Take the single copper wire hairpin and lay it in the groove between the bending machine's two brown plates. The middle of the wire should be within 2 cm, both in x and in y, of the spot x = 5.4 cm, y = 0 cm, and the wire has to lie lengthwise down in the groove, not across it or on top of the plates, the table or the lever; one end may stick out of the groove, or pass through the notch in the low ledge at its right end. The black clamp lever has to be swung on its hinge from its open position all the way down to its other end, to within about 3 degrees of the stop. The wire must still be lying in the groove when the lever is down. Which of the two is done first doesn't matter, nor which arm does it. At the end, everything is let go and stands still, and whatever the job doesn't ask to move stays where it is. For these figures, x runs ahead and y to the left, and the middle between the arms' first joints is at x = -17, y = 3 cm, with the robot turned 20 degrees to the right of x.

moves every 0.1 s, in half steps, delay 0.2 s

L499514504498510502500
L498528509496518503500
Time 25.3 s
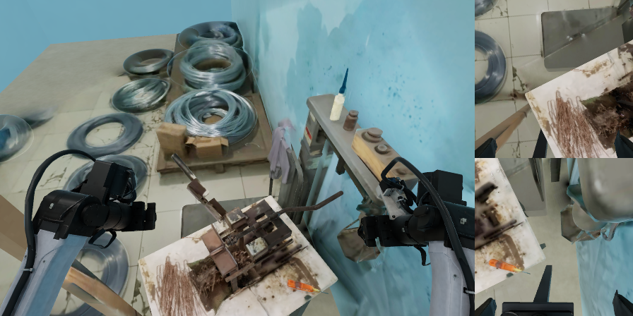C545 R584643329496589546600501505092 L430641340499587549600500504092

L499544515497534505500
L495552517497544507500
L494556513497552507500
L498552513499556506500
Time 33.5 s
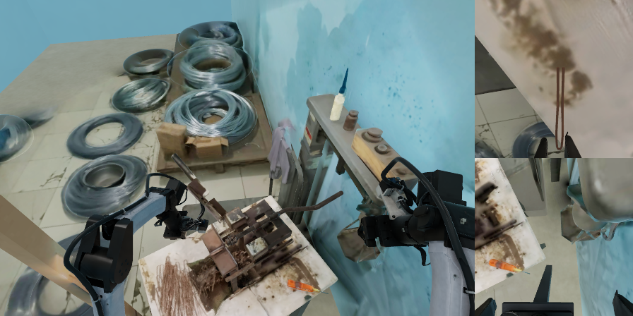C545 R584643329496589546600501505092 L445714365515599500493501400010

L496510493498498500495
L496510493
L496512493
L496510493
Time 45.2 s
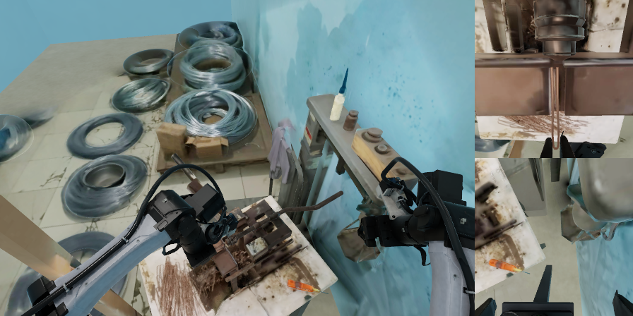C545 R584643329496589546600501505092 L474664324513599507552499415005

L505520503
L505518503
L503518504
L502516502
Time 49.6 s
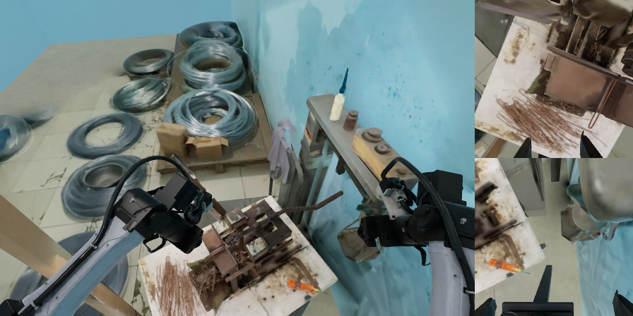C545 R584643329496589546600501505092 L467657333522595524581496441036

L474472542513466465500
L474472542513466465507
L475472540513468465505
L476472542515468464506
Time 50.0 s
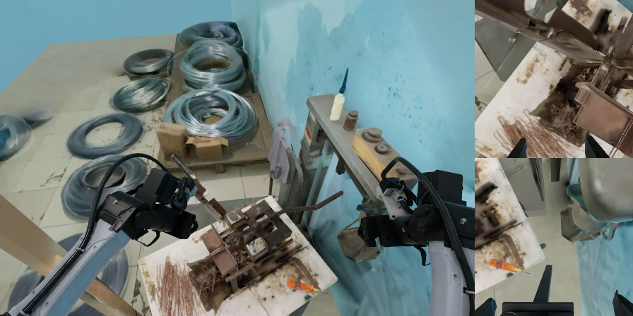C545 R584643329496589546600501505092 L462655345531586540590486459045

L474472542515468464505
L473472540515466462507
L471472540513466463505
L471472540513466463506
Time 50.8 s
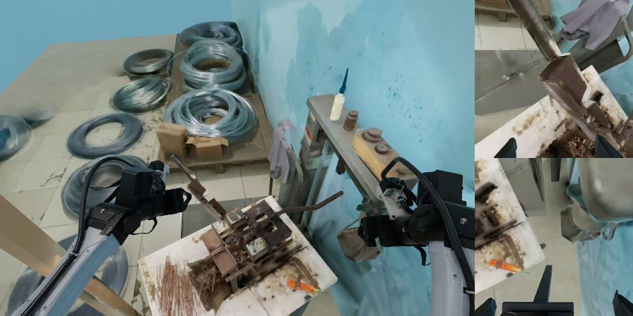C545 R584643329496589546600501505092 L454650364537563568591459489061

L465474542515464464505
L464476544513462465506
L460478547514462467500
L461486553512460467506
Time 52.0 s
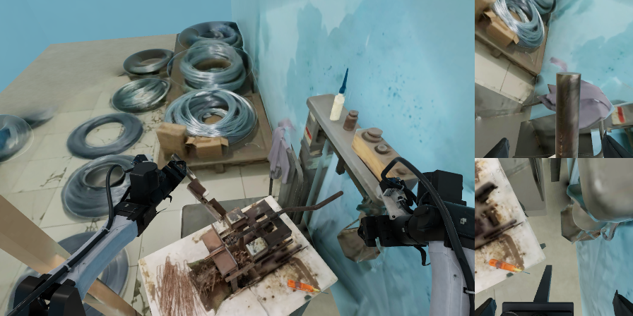C545 R584643329496589546600501505092 L447652393520535591565425514071

L491466538510496498495
L492470540510496498495
L492476534508496500495
L492474530508498500500
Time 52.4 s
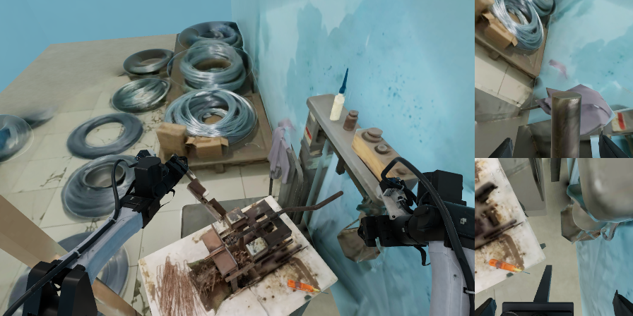C545 R584643329496589546600501505092 L448652399520534592564424514065

L491470528508498500500
L491468528508498500500
L491470528508498500500
L491472526508498500500
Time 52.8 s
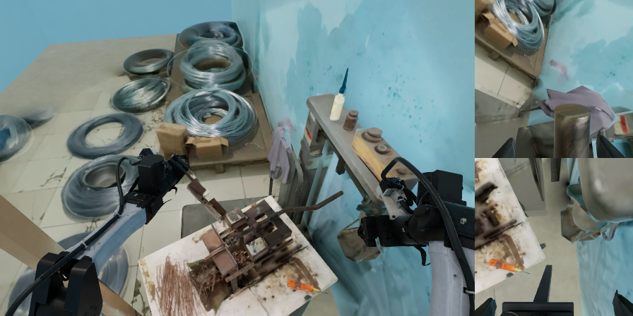C545 R584643329496589546600501505092 L448653402519534592564425515062

L490470520508498500500
L489468516508498500500
L489464514508498500500
L489464514508498500500
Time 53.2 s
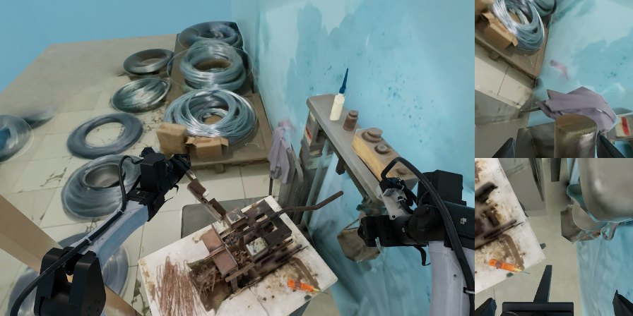C545 R584643329496589546600501505092 L449654404519535592564425515062

L488468513508498500500
L488470513508498500500
L488472513508498500500
L488472511506498501500
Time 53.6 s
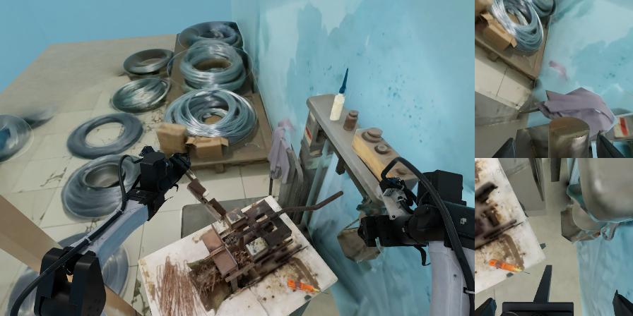C545 R584643329496589546600501505092 L449653404520534592564424514062

L488474511506498501500
L488474511506498501500
L488474511506498501500
L488474511506498501500
L488474511506498501500
L491478508
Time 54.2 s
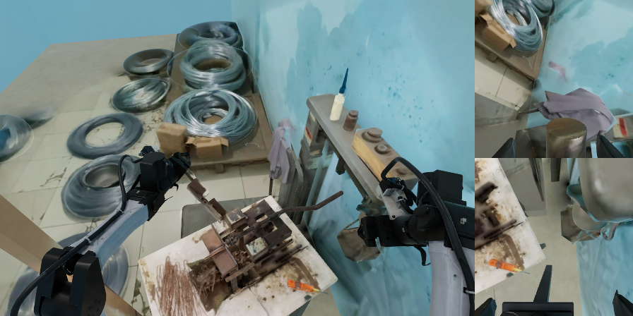C545 R584643329496589546600501505092 L449653405519533592564424514062

L495484505
L498492502
L498494502
L498494502
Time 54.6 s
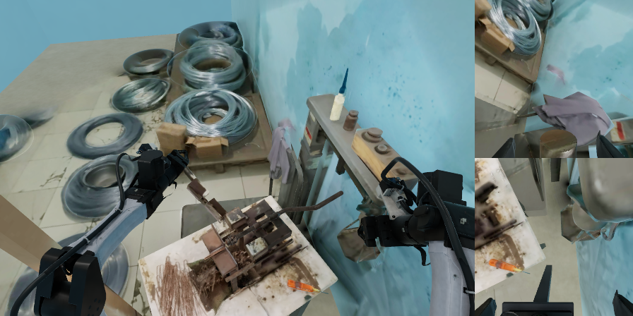C545 R584643329496589546600501505092 L447650406519531593563424513062

L498494502
L500494502
L500496502
L500496502
L500496502
L500496502
L500496502
L500496502500500502460
L500496502500500502460
L500498500500500500460
L500500500500500500478
L502498500500502500481
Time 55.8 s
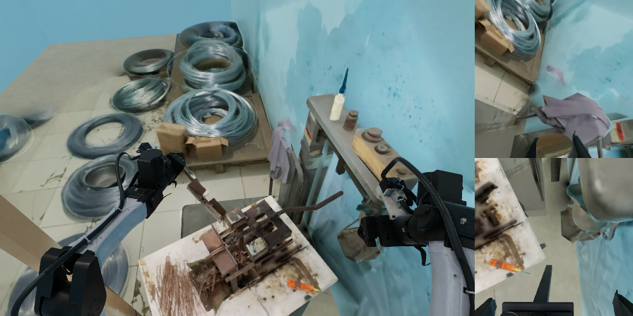C545 R584643329496589546600501505092 L447650406518531593564424513022

L502498500500502500481
L502498500500502500481
L504480491506502509490
L505464483514504520490
L507448476518506529490
L510434467524506538490
L507420462529506545490
L511404455534506546490
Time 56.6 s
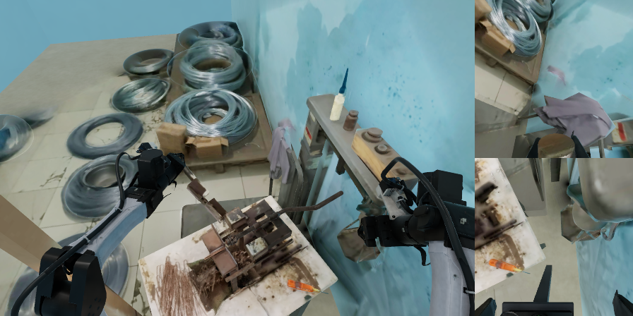C545 R584643329496589546600501505092 L447650406518531593565425513021

L517392450538506548490
L520378445543506551490
L524364438546506556490
L525374440541506553490
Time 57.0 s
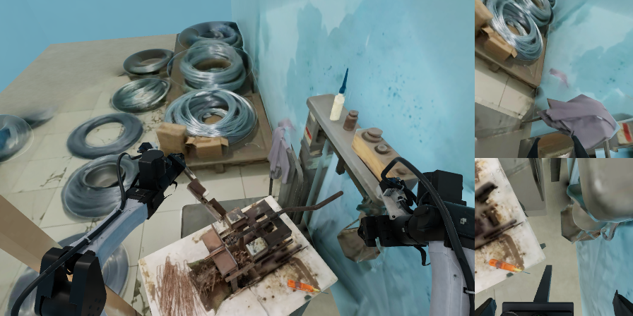C545 R584643329496589546600501505092 L447649406516529594568428511021

L528372435541508553490
L531372433541508555490
L538366425544508559490
L535380430539508553490
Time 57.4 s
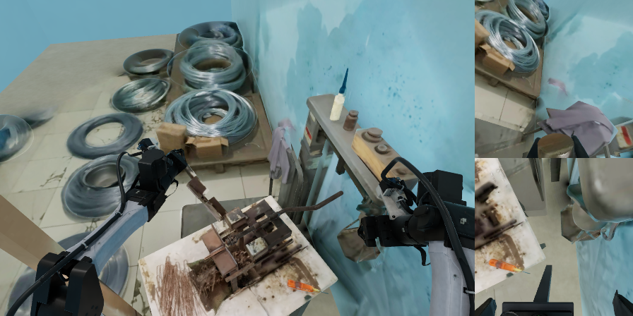C545 R584643329496589546600501505092 L448642405513522597573432506021

L540382425541508555490
L545380420542508557490
L555372408547508562490
L548390415540508555490
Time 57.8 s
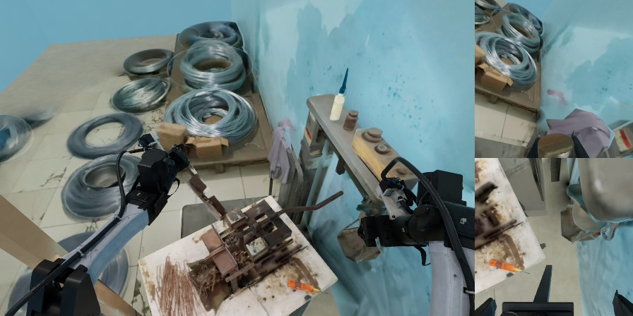C545 R584643329496589546600501505092 L450635402511514598579438500021

L553394410538508558490
L561398404540506557490
L570392392545506562490
L577396385545506564490
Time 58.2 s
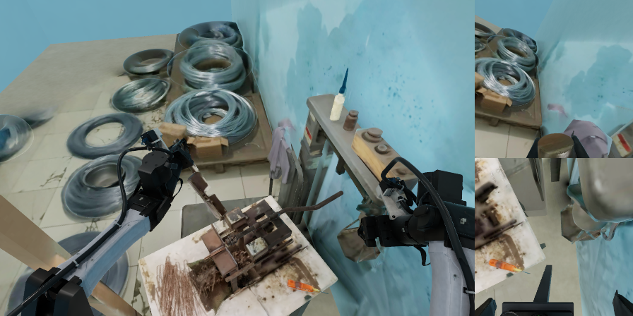C545 R584643329496589546600501505092 L454623397509499600586450492021

L581406384543506565490
L585420383541506563490
L585430383541506561490
L571450404531506553490
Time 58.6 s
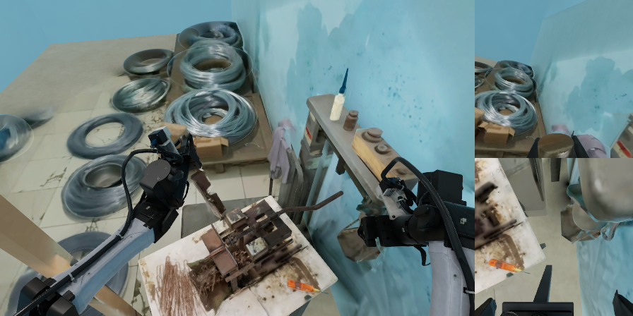C545 R584643329496589546600501505092 L462611388509481598594468485021

L571460404529506551490
L578462399531506553490
L570470409526506550490
L573476406528506549490
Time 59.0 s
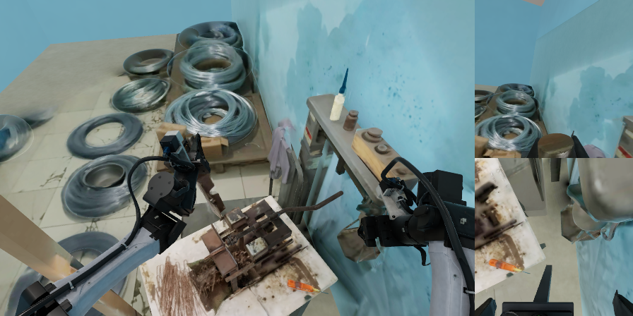C545 R584643329496589546600501505092 L470604379511468594597483483021

L580478400531508553490
L572484410526508548490
L576490410526506550490
L584492400531508551490
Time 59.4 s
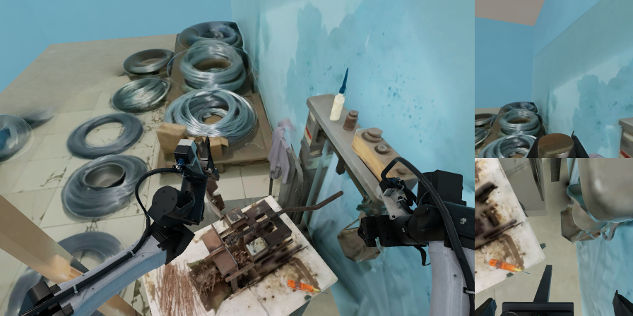C545 R584643329496589546600501505092 L477599371514459590598497483021

L576496410528508549490
L578504409528508549490
L584508402533508553490
L576510411530506549490
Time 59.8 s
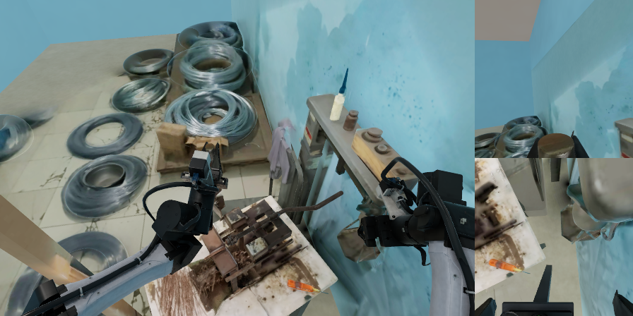C545 R584643329496589546600501505092 L484597363519451585598509483021

L582518408531508551490
L589524403533512555490
L580524411529512551490
L586532408529516555490
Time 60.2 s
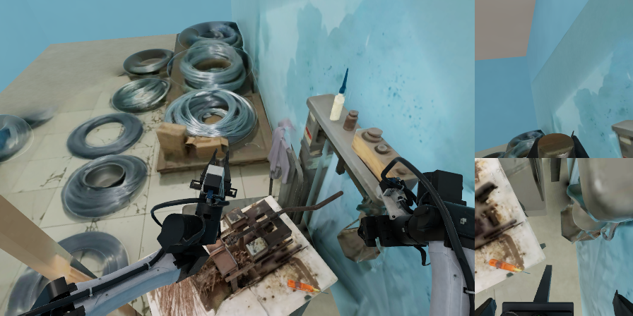C545 R584643329496589546600501505092 L489597357523445580597519485021

L594538400532522561490
L588538407530520559490
L592548400533524563490
L599554393536528568490
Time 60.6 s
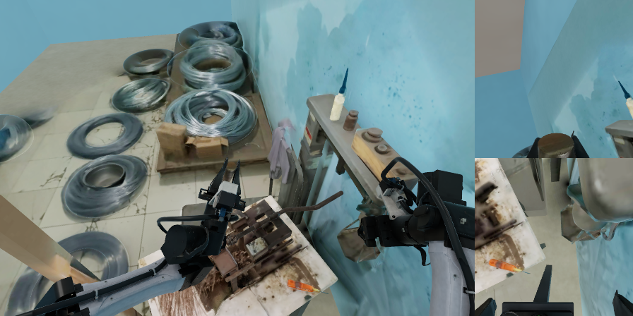C545 R584643329496589546600501505092 L495597350531441574594530484021

L592554400535526564490
L594562398536526566490
L599574395539526572490
L589568405535524564490
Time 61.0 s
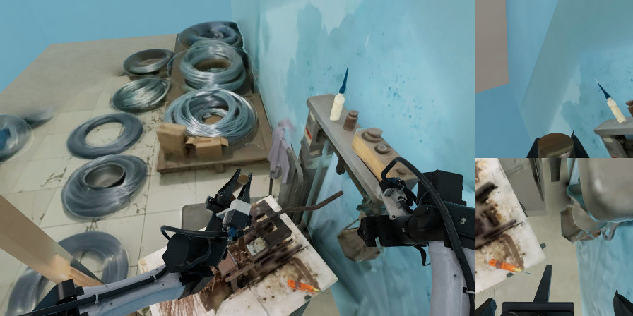C545 R584643329496589546600501505092 L503600342545440566588544481021

L575562418532520557490
L579572415532520561490
L591588402536524570490
L584584410536522566490
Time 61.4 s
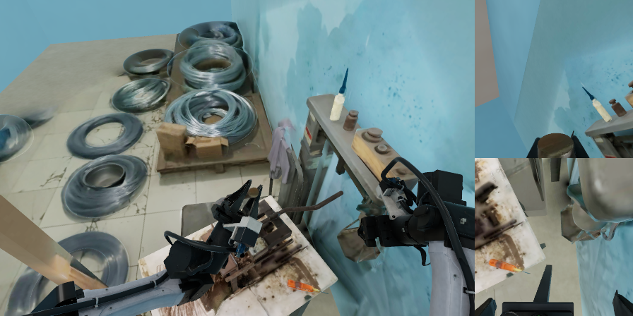C545 R584643329496589546600501505092 L508603336555442560581555479021

L572576422532520559490
L574586420535520562490
L582604412538522570490
L575598418535520564490
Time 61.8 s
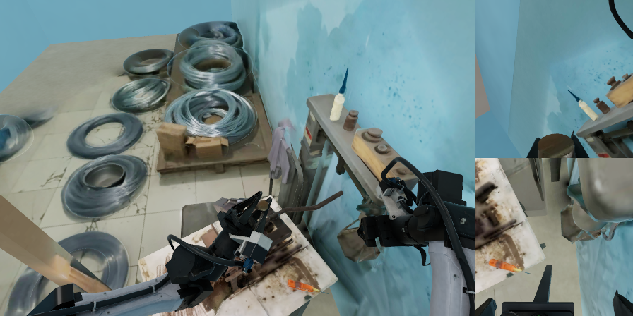C545 R584643329496589546600501505092 L513607331565447554572566478021

L565588428534518557490
L566600430534518560490
L570618423536520568490
L563608428535518562490
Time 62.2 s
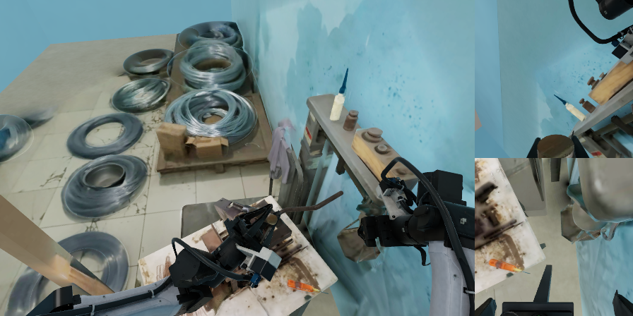C545 R584643329496589546600501505092 L518612326574453548561576479021

L553596440531514553490
L550606443531514555490
L555624438533514565490
L550618441532514561490
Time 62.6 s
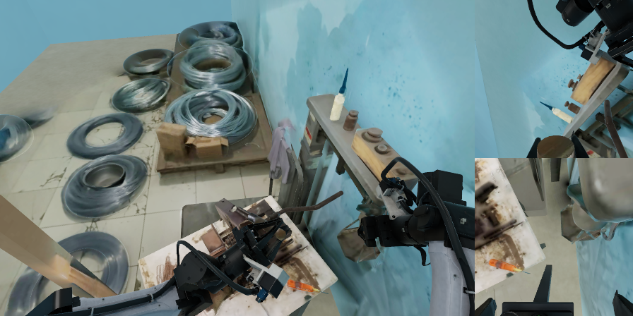C545 R584643329496589546600501505092 L523619321583463542548586481021

L544626446534512560490
L541632449533512563490
L536624454532510557490
L531630459534508557490
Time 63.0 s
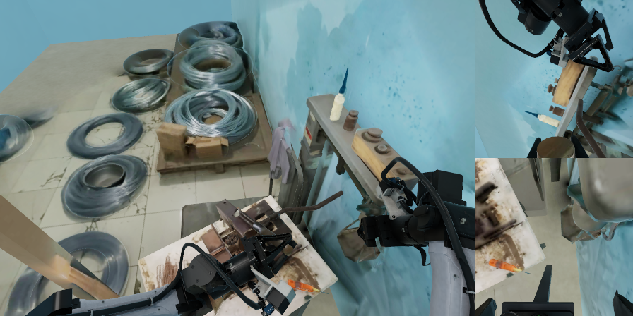C545 R584643329496589546600501505092 L527627316590475536533593484020

L527638462534506558490
L522628467531506553490
L519626472534506548490
L513626475533504544490
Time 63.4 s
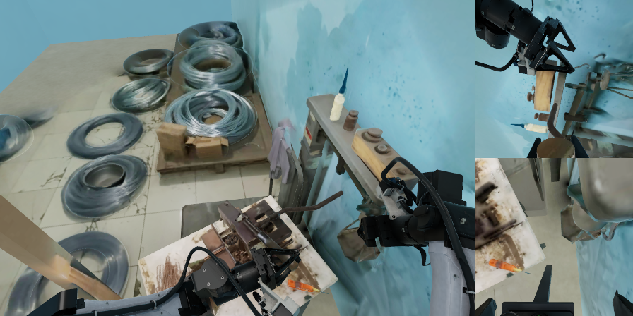C545 R584643329496589546600501505092 L532639312595491531512599492020

L510624480533504544490
L507618482532502540490
L502600487527502533490
L500594488525502532490
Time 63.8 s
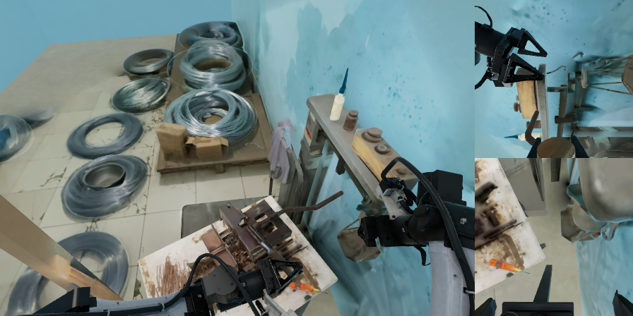C545 R584643329496589546600501505092 L534649309596500530499600502020

L500594488523502532490
L500594488523502534490
L500578488516502529522
L500564488513502526522
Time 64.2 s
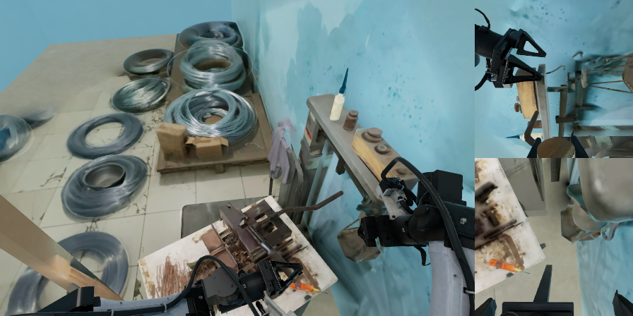C545 R584643329496589546600501505092 L534650309595499530499600504020

L489544488504504520536
L479510486489504504520
L452494475485504499514
L426476466484504493505
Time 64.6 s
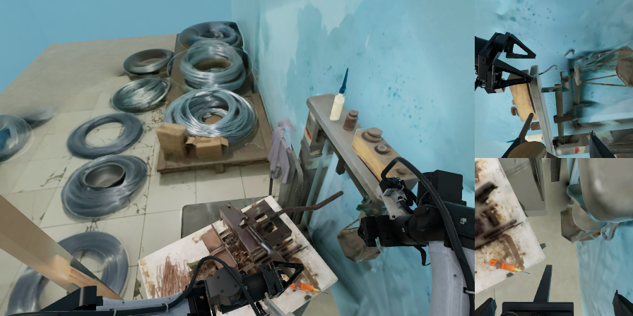C545 R584643329496589546600501505092 L534654310595505531492599509055

L433480469486504493500
L431484471489504494500
L427500472490504502500
L436504474490504502500
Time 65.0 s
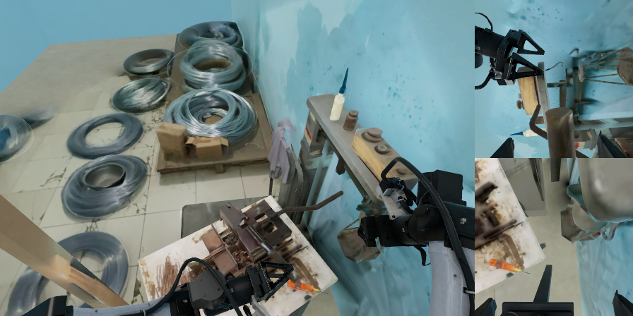C545 R584643329496589546600501505092 L526649307595503530495600506064

L448472476493504497500
L457462478492504502500
L466446482492504500500
L479414488496504493500
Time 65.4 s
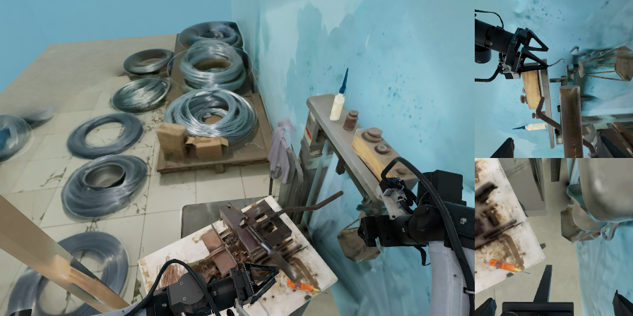C545 R584643329496589546600501505092 L517646304595506530493600504064

L488428490498504488500
L490460490496504491500
L490488490495502497500
L492492491493502497500
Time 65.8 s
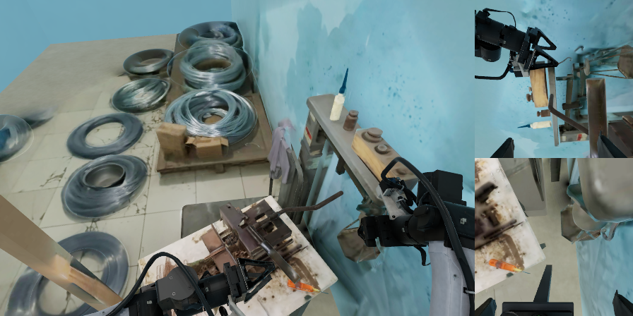C545 R584643329496589546600501505092 L515637303595506530493600504064

L492490491495502495500
L492486491495502495500
L492486491495502495500
L492486491495502495500
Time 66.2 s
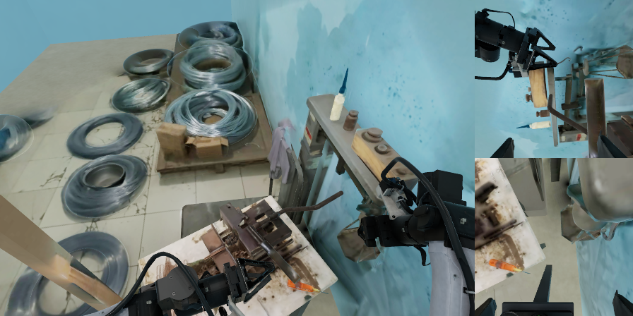C545 R584643329496589546600501505092 L515638303595506530492600504064

L492488491495502495500
L492488491495502495500
L492488491495502495500
L492488491495502495500
L492488491495502495500
L492488491495502495500
L495494493
L499500494
L501504496
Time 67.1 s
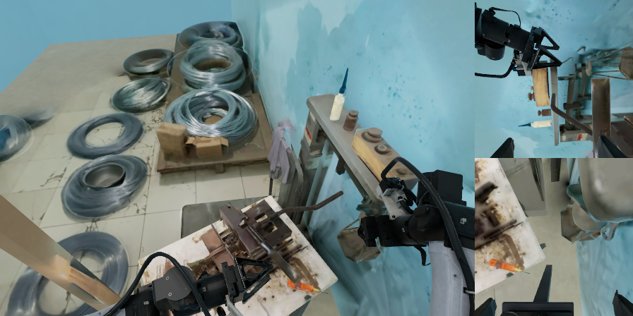C545 R584643329496589546600501505092 L514636303595504530495600503064

L501504496
L501504496
L501504496
L501504496
L501504496
L499504496
L499504496
L499502496
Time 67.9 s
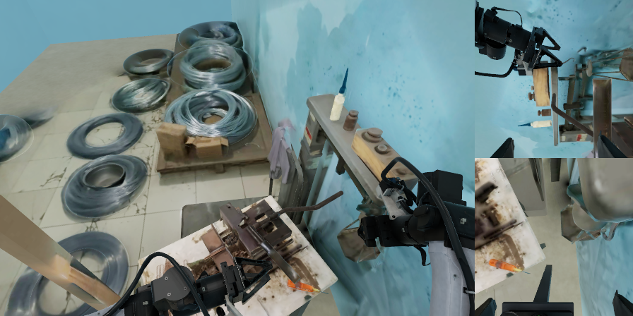C545 R584643329496589546600501505092 L514636303595504529495600502064

hold
hold
hold
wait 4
L500504500
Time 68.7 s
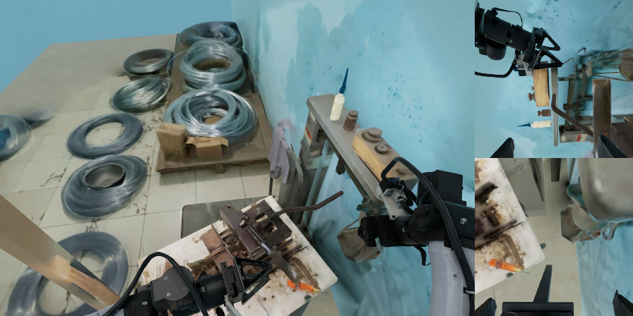C545 R584643329496589546600501505092 L514635303596504529495600502064

L500504500
L500504502
L500504502
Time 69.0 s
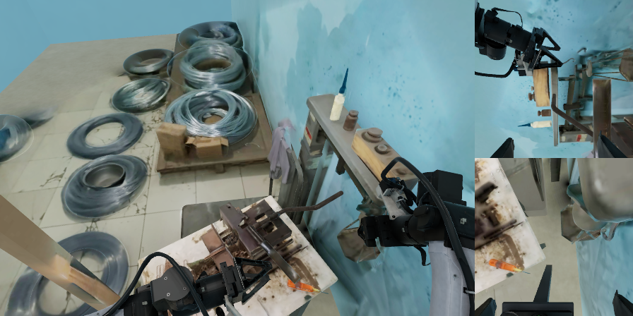C545 R584643329496589546600501505092 L514635303596504529495600502064

done
